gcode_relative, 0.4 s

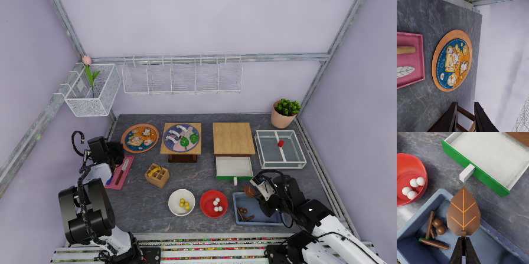R 190 -184 104, 49 40 -78, 64 -77 1, 5. L 433 415 141, 84 0 -55, 55 1 84, 22. Camera -113 52 887, 64 0 -77, -2 -100 -1

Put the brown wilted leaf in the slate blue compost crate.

T1 G91 G1 X-9.9 Y-0.8 Z-1.3 A0.1 B-0.2 C2.4 S0.0
T2 G91 G1 X0.0 Y0.0 Z0.0 A0.0 B0.0 C0.0 S22.4
